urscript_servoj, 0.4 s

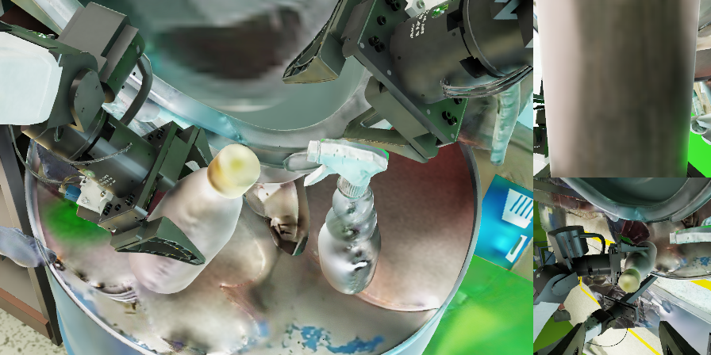R joints 18 88 102 -82 -31 32, 273 -51 356, 16 59 -79, -8 -79 -61, 66. L joints -13 96 56 -38 51 -102, 276 35 147, -4 -78 -62, 100 -9 5, 75. Camera -116 -36 784, 58 3 -81, 18 -98 10
servoj([0.3086, 1.5278, 1.7777, -1.4281, -0.5406, 0.5607]) # right
rq_move(71) # right
servoj([-0.2226, 1.6750, 0.9769, -0.6628, 0.8825, -1.7773]) # left
rq_move(48) # left

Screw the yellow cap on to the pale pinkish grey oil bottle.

servoj([0.2981, 1.5545, 1.8004, -1.4262, -0.5527, 0.5647]) # right
rq_move(69) # right
servoj([-0.1559, 1.7637, 0.8118, -0.4195, 1.2103, -1.7983]) # left
rq_move(158) # left
